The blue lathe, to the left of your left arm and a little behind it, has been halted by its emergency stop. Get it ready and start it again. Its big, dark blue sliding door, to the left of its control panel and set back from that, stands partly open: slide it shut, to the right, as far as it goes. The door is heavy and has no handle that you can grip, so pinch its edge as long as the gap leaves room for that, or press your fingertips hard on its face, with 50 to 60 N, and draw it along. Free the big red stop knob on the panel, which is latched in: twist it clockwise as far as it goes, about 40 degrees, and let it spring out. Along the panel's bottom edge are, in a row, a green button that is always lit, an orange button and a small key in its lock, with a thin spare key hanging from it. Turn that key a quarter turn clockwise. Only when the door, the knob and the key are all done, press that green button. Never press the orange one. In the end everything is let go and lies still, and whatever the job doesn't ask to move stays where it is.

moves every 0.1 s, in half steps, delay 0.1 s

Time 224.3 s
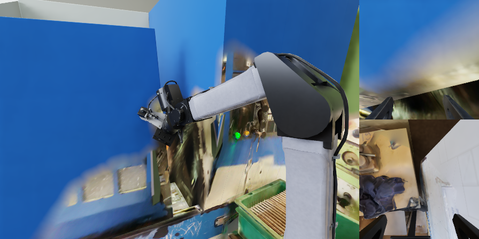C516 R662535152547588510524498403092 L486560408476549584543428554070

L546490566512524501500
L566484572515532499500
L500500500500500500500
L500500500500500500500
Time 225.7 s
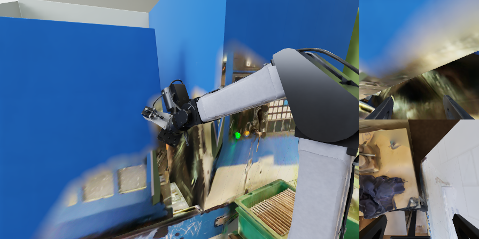C516 R662535152547588510524498403092 L491558404477547585544427552070

L473502529
L474498533
L478492526
L483488519
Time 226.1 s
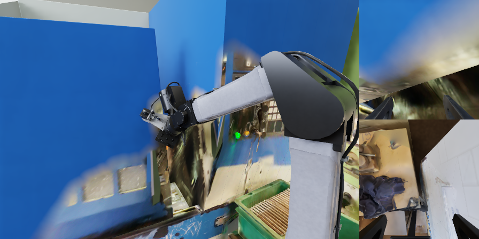C516 R662535152547588510524498403092 L489561406477548585543427553070

L487486513
L487486511
L485486511
L485486511
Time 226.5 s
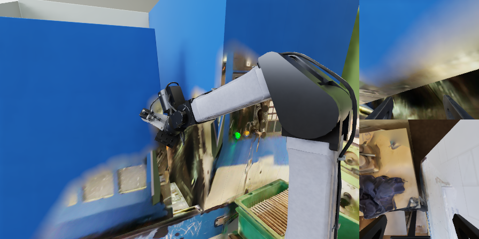C516 R662535152547588510524498403092 L488560407477548585543427553070

L490490510
L493496505
L496502501
hold
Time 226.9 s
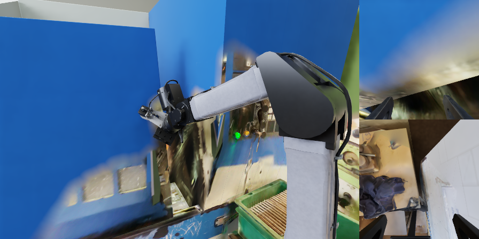C516 R662535152547588510524498403092 L487559408475547585544427553070

hold
hold
hold
L497500503498498498500
L494500509
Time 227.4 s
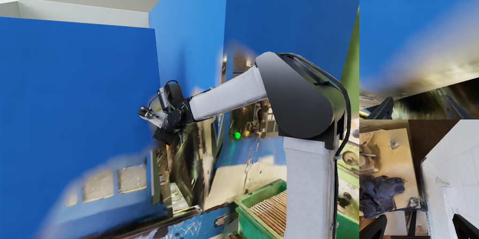C516 R662535152547588510524498403092 L486559408475547585544427553070

L494502509
L498508508497498495500
L503510505497500495500
L506508508499502496500
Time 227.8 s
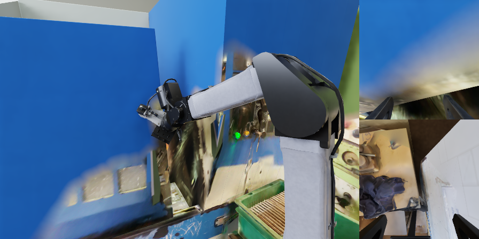C516 R662535152547588510524498403092 L485558409474547585543427553070

L514506518502506498500
L522504528504510499500
L533502543508516502500
L543500555512522503500
L557500564514528501500
L573498574516534502500
L592498581517540498500
L612498585517548496500
L633498590518556492500
L655498593519564488500
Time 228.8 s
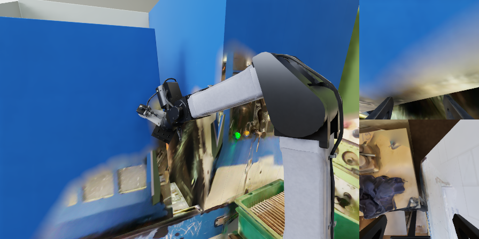C516 R662535152547588510524498403092 L485558410474547584543427554070

L673496595520570484500
L500500500500500500500
L500500500500500500500
L499498506
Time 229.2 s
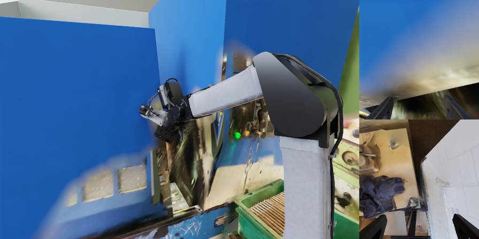C516 R662535152547588510524498403092 L487558410477548584542427554070

L497500505
L502494484
L516490467
L521488427501502504500
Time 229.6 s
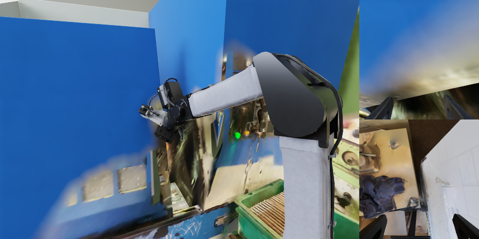C516 R662535152547588510524498403092 L487558410477549584542427554070

L530484388501500506500
L498496374497498520500
L467516384495498532500
L440554402488496536500
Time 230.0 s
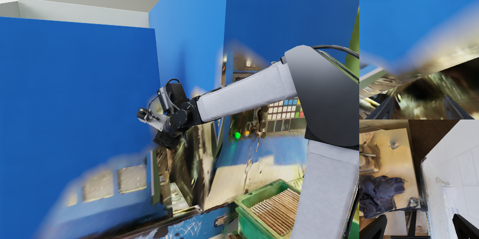C516 R662535152547588510524498403092 L486558395471549582542430557070

L429580414483496539500
L423576423484496544500
L412576429485496548500
L408582426483494547500
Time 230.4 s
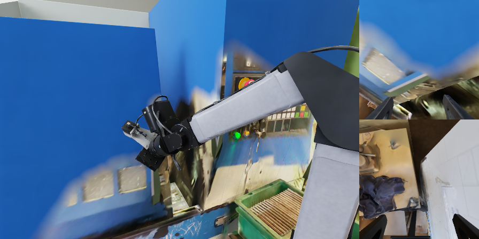C516 R662535152547588510524498403092 L473569380458549576549442565070

L406582425483492547500
L406576425483492549500
L406570425482492551500
L405568423482492551500
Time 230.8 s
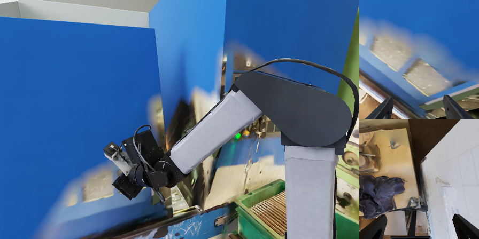C516 R662535152547588510524498403092 L457584368444547568554457573070

L407564423482492553500
L409564424482490553500
L408560426482490553500
L409548430482490551500
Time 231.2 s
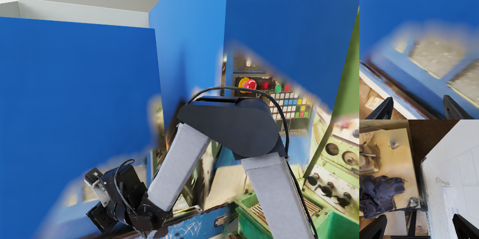C516 R662535152547588510524498403092 L442600356431542560555475580070

L406530435484492554500
L421506451489494549500
L441496462491496541500
L470486481493500529500
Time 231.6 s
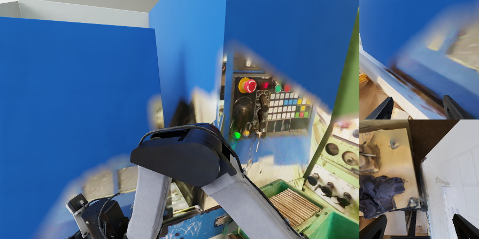C516 R662535152547588510524498403092 L428611345421532553553491584070

L486482491496500519500
L497484495497502514500
L501492496498500508500
L501496496497500505500
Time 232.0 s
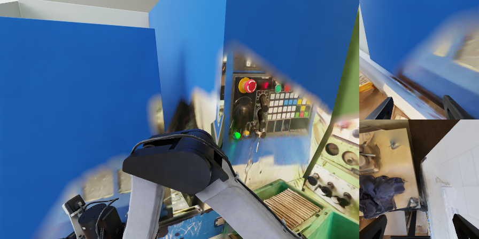C516 R662535152547588510524498403092 L425609344419526552553497585070

L503500495
L503502495
L503504495
L505506495
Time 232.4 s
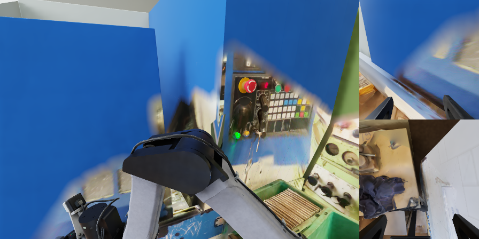C516 R662535152547588510524498403092 L425608344418524552554499584070

L505508495
L505508497
L507510497
L506510499
L504506499
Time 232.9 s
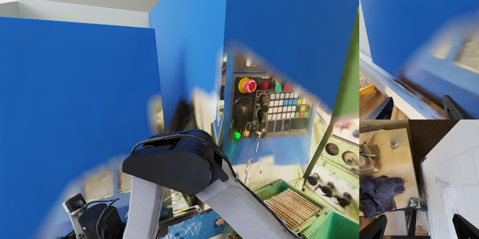C516 R662535152547588510524498403092 L425608344418524552553500585070

L502504500
hold
hold
L500510498509504490519
L500516498517506481519
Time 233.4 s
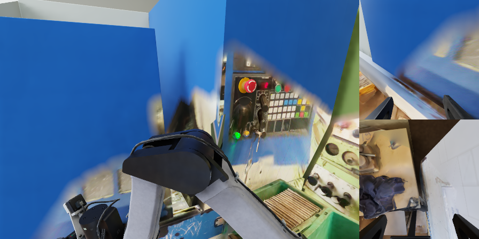C516 R662535152547588510524498403092 L425608344418525552553500585074

L501530494530512468511
L500538498541518456500
L499540504551522448500
L502536511554524443500
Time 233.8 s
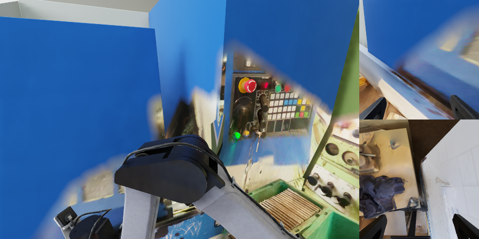C516 R662535152547588510524498403092 L425613340422529556553484583089

L507536516557528441500
L512536517557528439500
L513538515557530437500
L516538512558530435500
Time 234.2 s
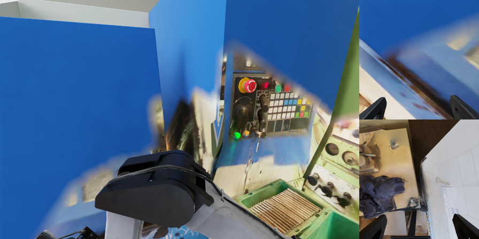C516 R662535152547588510524498403092 L423620338434530569552452571089

L516534512560530436500
L518532510560530436500
L518530510558530435500
L518526510558530435500
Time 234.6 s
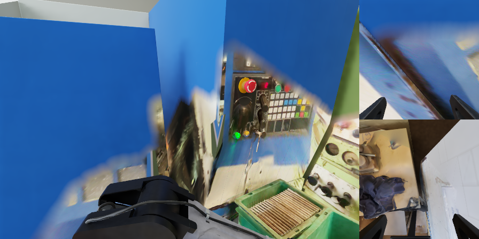C516 R662535152547588510524498403092 L423627337448525582540423550089

L516522512556530435500
L514520511555530437500
L506512526547528445500
L502504537540528452500
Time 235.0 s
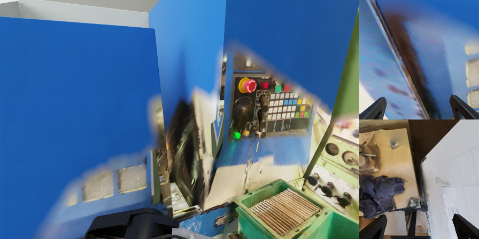C516 R662535152547588510524498403092 L423635337462516591518405524089

L497494549530526460500
L492488554522524466500
L499486549514520474500
L507488541510518482500
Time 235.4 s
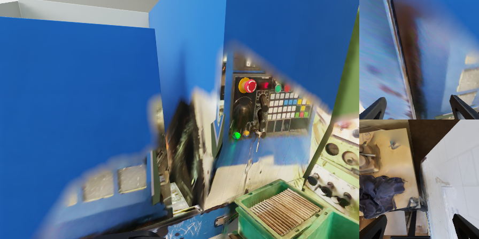C516 R662535152547588510524498403092 L420637340469508595502400509089

L512492527507514487500
L510496519504512493500
L509496516503510495500
L507494516503510497500
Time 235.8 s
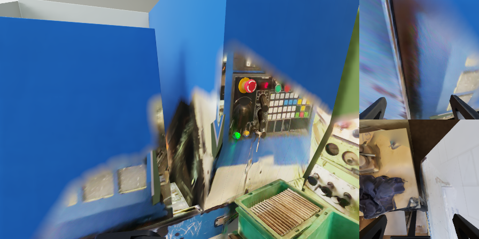C516 R662535152547588510524498403092 L421637343472507596497400506089

L507496516501510496500
L507498514500508498500
L504502509
L501502504
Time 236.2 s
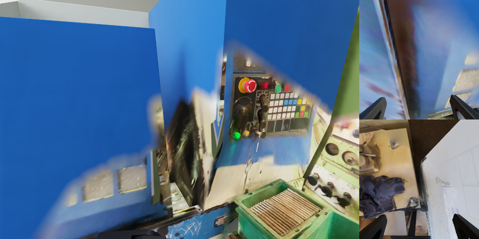C516 R662535152547588510524498403092 L422636345476506597497400506089

hold
L500506498
L498504498
hold
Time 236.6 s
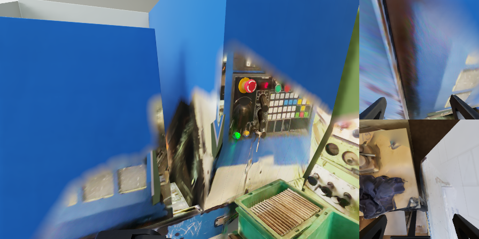C516 R662535152547588510524498403092 L422636345477506597496400506089

hold
hold
hold
L520490501497500505495
L540480505494500507495
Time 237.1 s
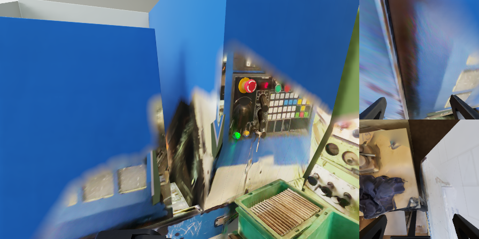C516 R662535152547588510524498403092 L422636345477507597495400506088

L575460515489502512482
L580416527486506527485
L576384544482508543492
L571380555480510551500
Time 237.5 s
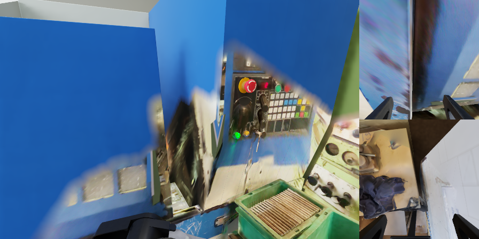C516 R662535152547588510524498403092 L439639347481513597490401511070

L576400561481508549500
L583424558480508541500
L567442546482504533500
L548448533485502529500
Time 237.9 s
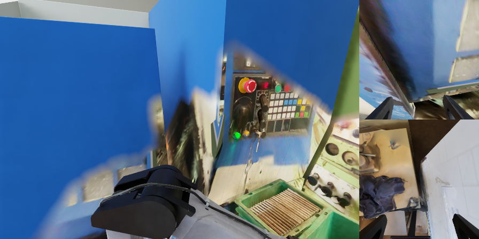C516 R662535152547588510524498403092 L454626357486519597508402520069

L515456516490498524500
L499464506496496519500
L490470500497496514500
L492470500498496510500
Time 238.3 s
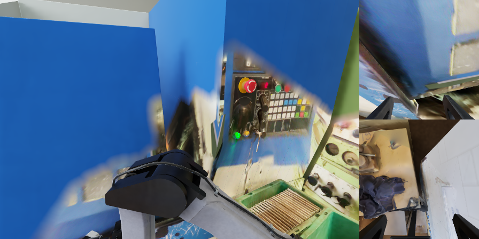C516 R662535152547588510524498403092 L459624360486522597516404524069

L494470499500496510500
L494468501500496510500
L492470500500498510500
L489474502500498508500
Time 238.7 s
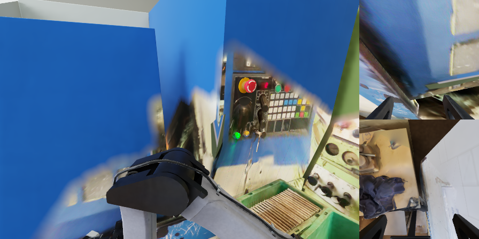C516 R662535152547588510524498403092 L459623360485523596517405525069

L495484503501500506500
hold
L502502500
hold
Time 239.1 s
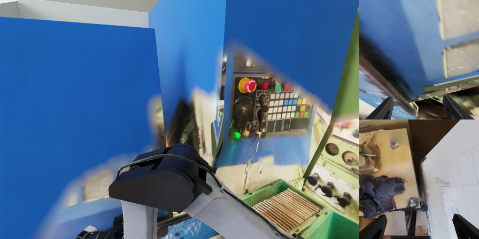C516 R662535152547588510524498403092 L457620360484522596520405525069

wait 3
L514502503499504512490
L527504506499510524490
L547504511496516542495
L558500515495522558500
L563496519496526571500
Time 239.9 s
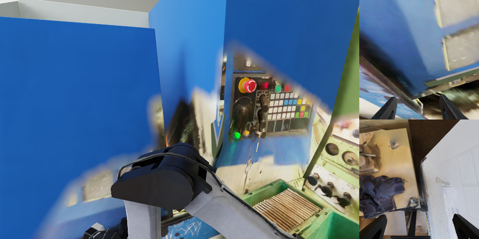C516 R662535152547588510524498403092 L463621361486522596531409526060

L563490519496528579500
L562484518497530585500
L562484518497530585500
L562484518498530588500
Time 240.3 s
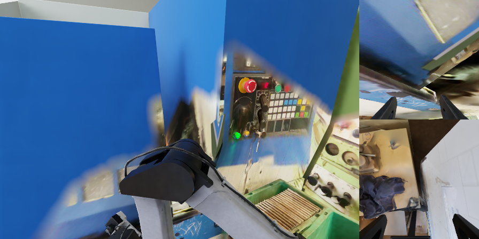C516 R662535152547588510524498403092 L474622364492523597562425523060

L562488518499530586500
L562492518497530584500
L558492517497528584500
L544492512498522571500
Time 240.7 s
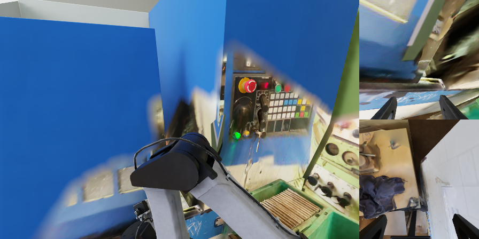C516 R662535152547588510524498403092 L486621367499523597589455511060

L533494510499518559500
L513496505499510539500
L502496502499504522500
L496498499499500512500
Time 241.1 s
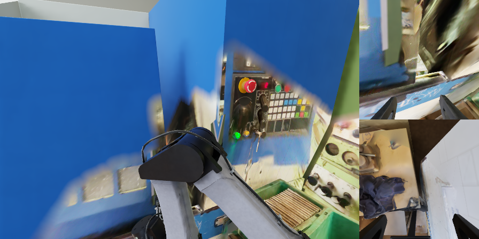C516 R662535152547588510524498403092 L492621368502524597598481502060

hold
hold
hold
hold
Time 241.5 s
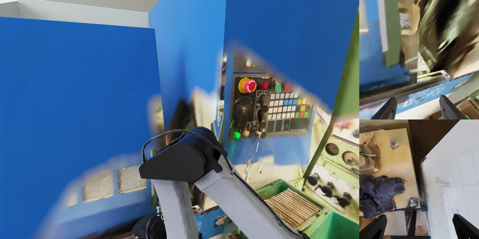C516 R662535152547588510524498403092 L491621368501525597599485502060

L498478508500494492489
L498460516500490484489
L498428534497480467495
L498406547497472452500
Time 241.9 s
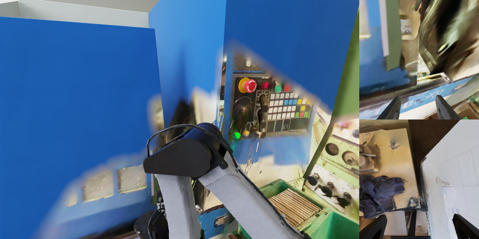C516 R662535152547588510524498403092 L491616370500525597599483505050

L496396552495466439500
L495402550492460428500
L492414545488456419500
L492424543485454414500
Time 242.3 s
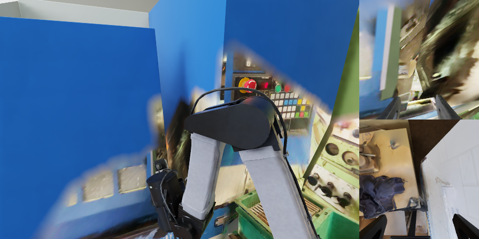C516 R662535152547588510524498403092 L492594380493522597594468515050

L485426546485454414500
L481420549484452416500
L479418548484452416500
L483418547484452416500
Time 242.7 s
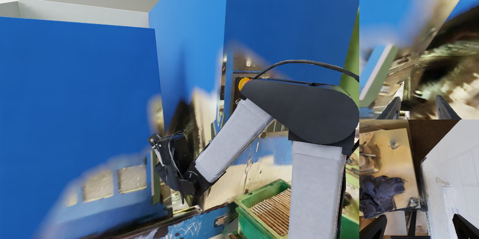C516 R662535152547588510524498403092 L493576389485528595575441529050

L479434548484456425500
L479450548483458430500
L475482546484466445500
L474504543485474458500
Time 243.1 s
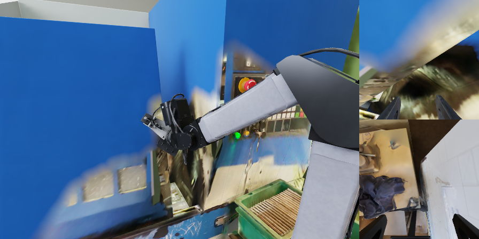C516 R662535152547588510524498403092 L491560398479536591550424541050

L470530542487480468500
L468546542487486475500
L474538531490490481500
L481522520494492488500
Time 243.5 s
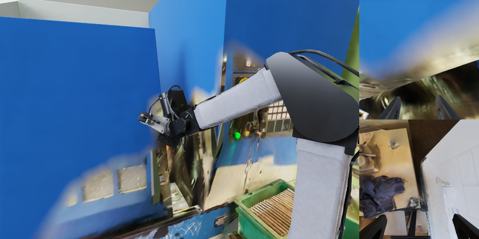C516 R662535152547588510524498403092 L489560404478542588537420548050

L485510513498492491500
L487508513499494494500
L487508513499494494500
L489508514499496496500
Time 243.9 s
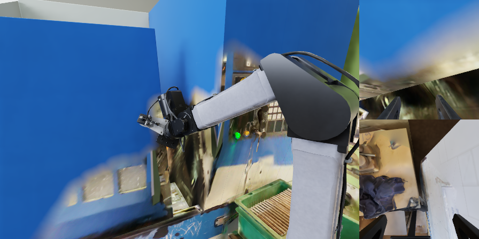C516 R662535152547588510524498403092 L488561404477544587534420549050

L489508512
L492506506
L497504503
hold
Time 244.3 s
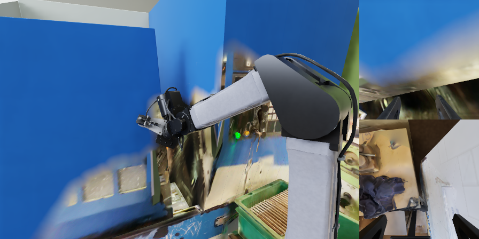C516 R662535152547588510524498403092 L487562406477544587532420550050

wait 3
L499502504
L496502509498500500500
L495502511
L495504511
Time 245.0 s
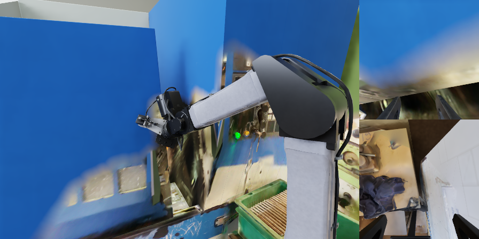C516 R662535152547588510524498403092 L486562407476545586532420550050

L496504507
L496506509
L500504510
L501502513
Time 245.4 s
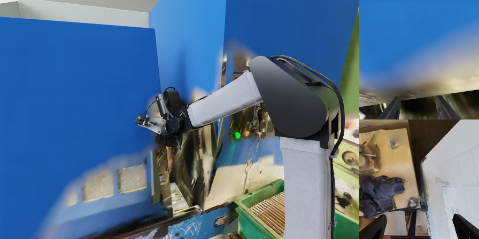C516 R662535152547588510524498403092 L486563408477546586531420551050

L514500528505508503500
L528498541507514504500
L545496562513524505500
L563494582517532506500
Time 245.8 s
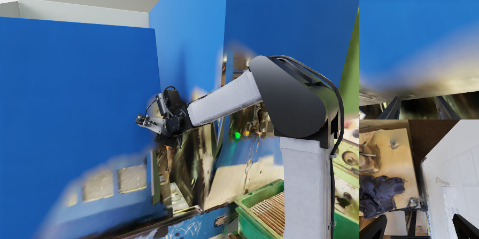C516 R662535152547588510524498403092 L486563408476547585531420552050

L581492596521540507500
L599490613525548508500
L615490617527554508500
L630490622529560507500
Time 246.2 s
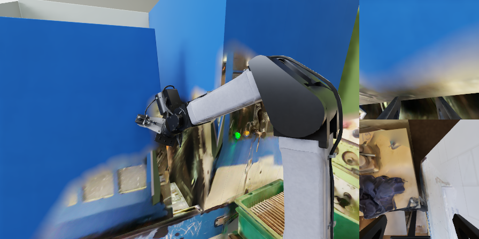C516 R662535152547588510524498403092 L486563408477548585530421553050

L640490624530562505500
L652488627530566503500
L659488629531570501500
L500500500500500500500
L500500500500500500500
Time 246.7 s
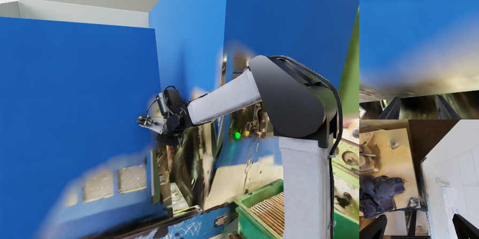C516 R662535152547588510524498403092 L487564408478549584529421554050

L509494516506508501500
L505490515508508502500
L500488510507506504500
L500484508507506504500
